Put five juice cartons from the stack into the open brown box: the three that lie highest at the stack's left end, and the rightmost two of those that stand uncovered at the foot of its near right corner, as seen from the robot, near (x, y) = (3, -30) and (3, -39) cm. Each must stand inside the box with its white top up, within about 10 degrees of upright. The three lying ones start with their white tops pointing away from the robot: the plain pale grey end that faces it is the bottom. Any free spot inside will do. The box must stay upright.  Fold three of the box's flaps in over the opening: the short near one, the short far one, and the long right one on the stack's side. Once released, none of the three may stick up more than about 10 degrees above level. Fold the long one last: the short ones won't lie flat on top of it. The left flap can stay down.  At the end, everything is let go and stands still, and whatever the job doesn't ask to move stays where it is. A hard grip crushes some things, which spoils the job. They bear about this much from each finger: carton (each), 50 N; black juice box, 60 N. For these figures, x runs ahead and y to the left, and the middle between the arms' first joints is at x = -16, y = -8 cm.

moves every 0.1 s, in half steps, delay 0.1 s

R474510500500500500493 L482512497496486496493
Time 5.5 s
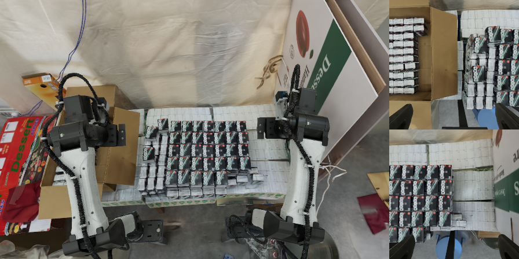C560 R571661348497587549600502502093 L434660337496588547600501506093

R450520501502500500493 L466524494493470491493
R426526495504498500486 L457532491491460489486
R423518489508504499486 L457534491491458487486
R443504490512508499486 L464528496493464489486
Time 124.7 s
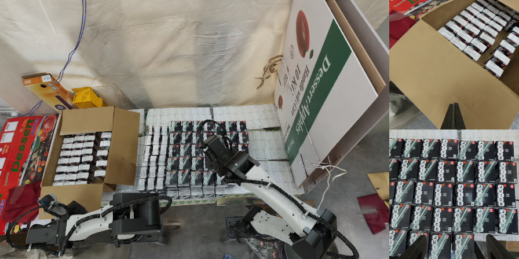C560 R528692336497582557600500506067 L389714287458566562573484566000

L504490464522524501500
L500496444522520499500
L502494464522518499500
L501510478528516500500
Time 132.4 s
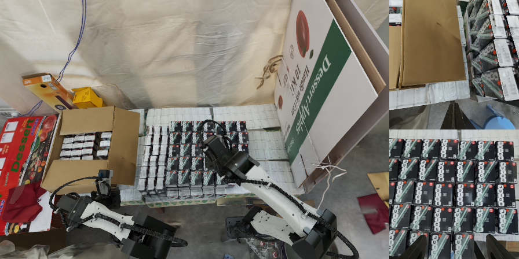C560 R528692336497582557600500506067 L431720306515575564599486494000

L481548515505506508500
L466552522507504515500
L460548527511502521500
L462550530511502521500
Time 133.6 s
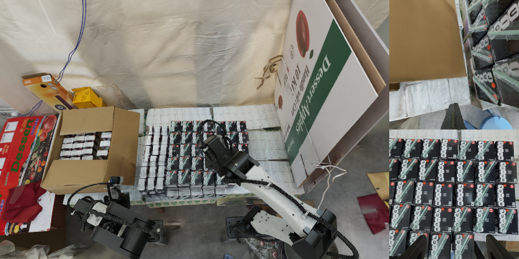C560 R528692336497582557600500506067 L433740308520575563598480492000

L473508518509498517500
L475506518509498515500
L473500518509498515500
L471496518509498517500
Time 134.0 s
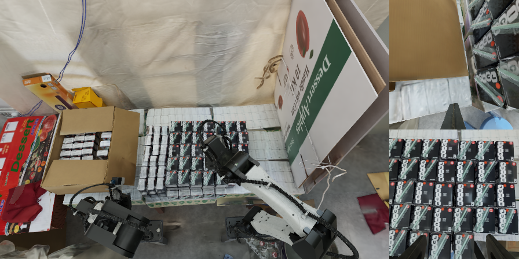C560 R528692336497582557600500506067 L434742308520575563598481492000

L471492518507498516500
L473492516507498515500
L473492516507498515500
L471492516507498515500
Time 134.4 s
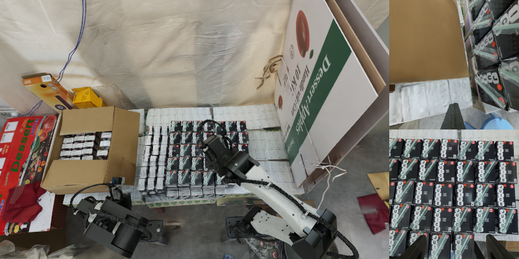C560 R528692336497582557600500506067 L433742309519575564598482493000

L475492514507500515500
L479492511505500510500
L485494507503500508500
L492496503
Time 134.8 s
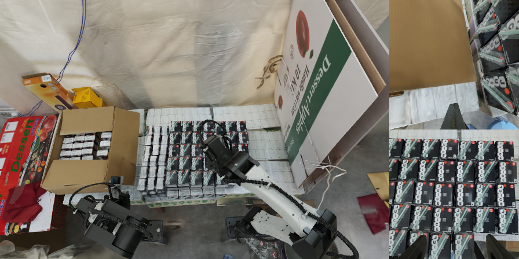C560 R528692336497582557600500506067 L431742310516574565599486493000

L496498502
hold
hold
hold
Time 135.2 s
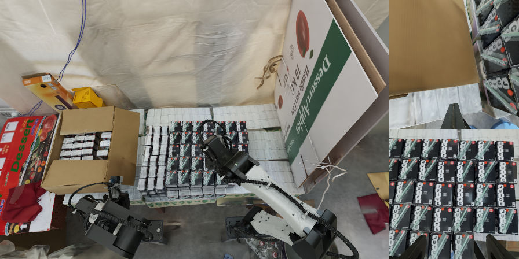C560 R528692336497582557600500506067 L431742310515574566599487492000

L486492525504498496500
L471484550510494495500
L464482556512492495500
L468482558518488495500
L484486557522486495500
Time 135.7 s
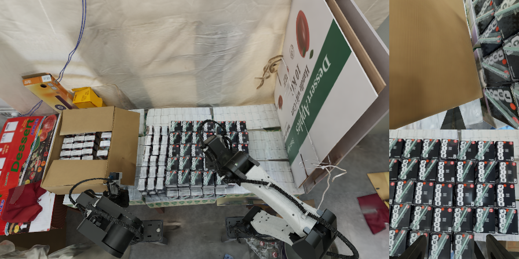C560 R528692336497582557600500506067 L429741316517571568598484493000

L516474531528490496500
L533452514538496501500
L525416512544500507500
L519400511542502507500
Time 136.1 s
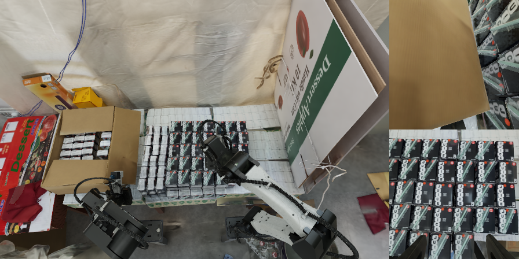C560 R528692336497582557600500506067 L433735318512560579599488495000

L516394505530500504500
L516392501520500503500
L494388500508494503500
L476386498502488502500
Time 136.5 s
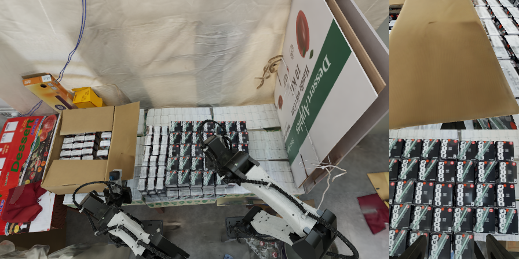C560 R528692336497582557600500506067 L433721319506551586600498495000

L444394500492480499500
L420398505488476503500
L405424508482476501500
L401450507480476501500
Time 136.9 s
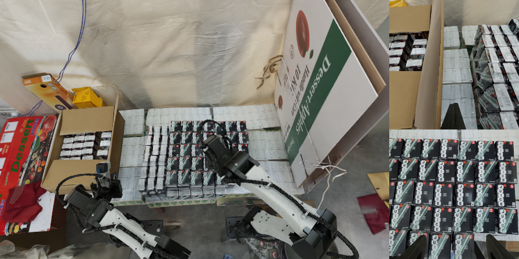C560 R528692336497582557600500506067 L422703321498555584600497504000

L404470504480476501500
L400488503478476503500
L393496505478476505500
L395504505480478507500
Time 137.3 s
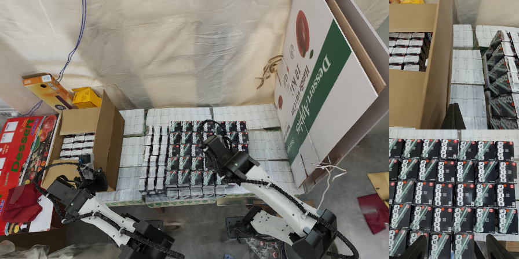C560 R528692336497582557600500506067 L410702322496564577599493511000

L393514507479480509500
L391522507481482511500
L399520507483484513500
L403532510485484513500
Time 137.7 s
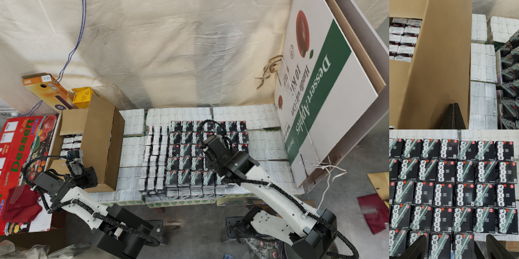C560 R528692336497582557600500506067 L400707324494570571598491517000

L405540510485484513500
L419530509487486513500
L429532507489488513500
L439534508493490516500
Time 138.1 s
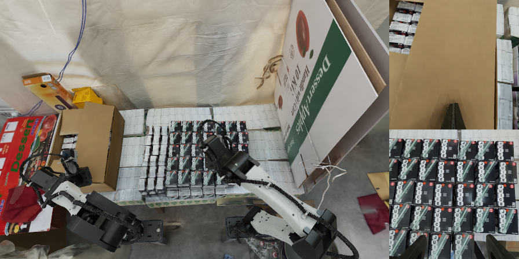C560 R528692336497582557600500506067 L392714325491575566597492521000

L450544505495492514500
L462552501495494512500
L484548493495494510500
L497540488495494508500
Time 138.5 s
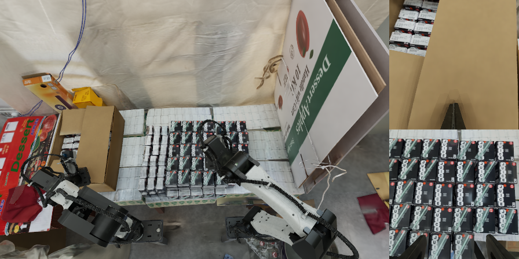C560 R528692336497582557600500506067 L390720326488574566597495522000

L507500478495496508500
L520472469494496506500
L521430457492496501540
L517396451492496501540
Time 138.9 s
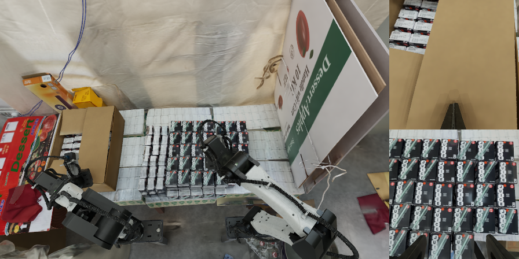C560 R528692336497582557600500506067 L393716324487573567597497523017

L502376446492496499540
L496370446492498499531
L483380451492502493522
L473390458493504491507
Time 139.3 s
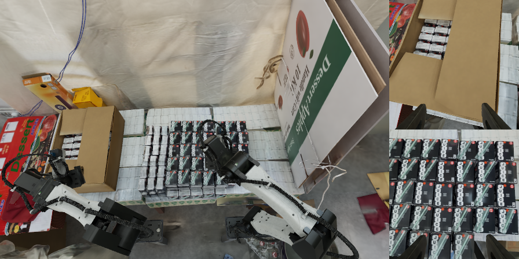C560 R528692336497582557600500506067 L387690317480572566596503527070

L484436473493506489500
L503484482493506485500
L519516487493506485500
L513514489495502490500
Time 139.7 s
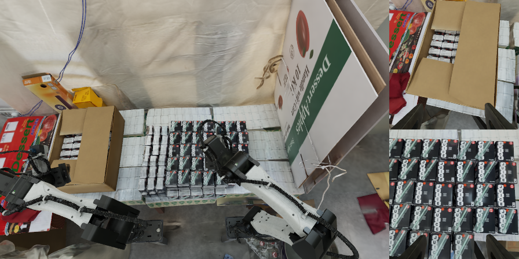C560 R528692336497582557600500506067 L386684315483574565597500525070

L501508492496502496500
L498506494
L496504496
L496500498
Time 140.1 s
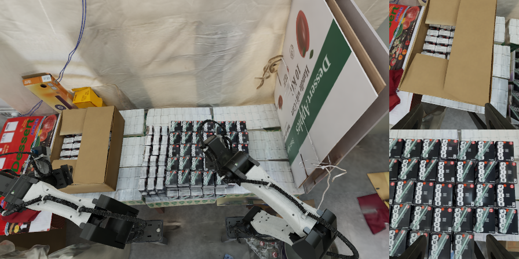C560 R528692336497582557600500506067 L387686314486575564597498524070

L496494498
L496494500
L496496500
hold
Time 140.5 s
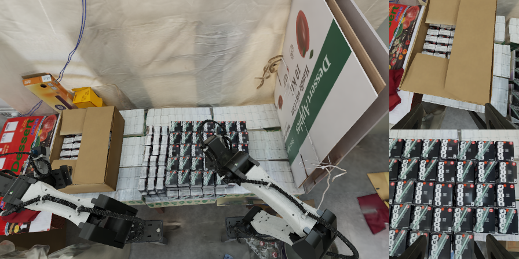C560 R528692336497582557600500506067 L386685314485575564597499524070

hold
hold
hold
hold
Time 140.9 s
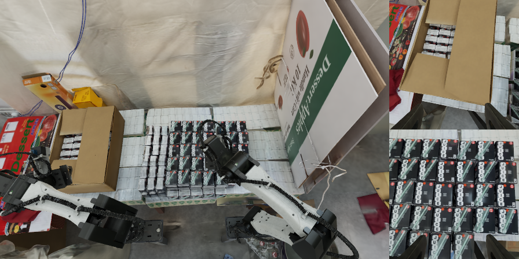C560 R528692336497582557600500506067 L386685314485575564597498524070

hold
hold
hold
hold
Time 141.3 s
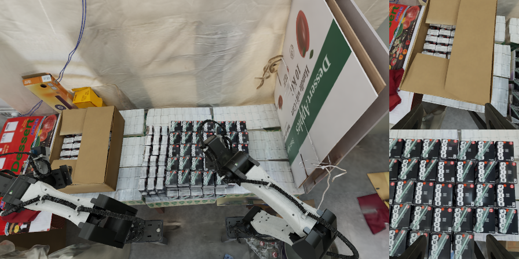C560 R528692336497582557600500506067 L386685314485575564597498524070

hold
hold
hold
hold
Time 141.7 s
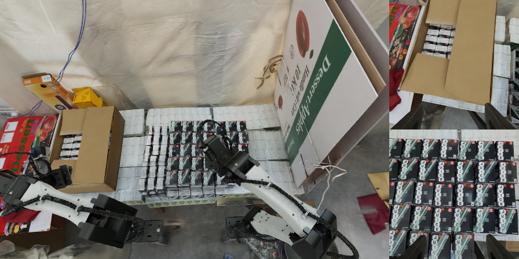C560 R528692336497582557600500506067 L386685314485575564597498524070

done
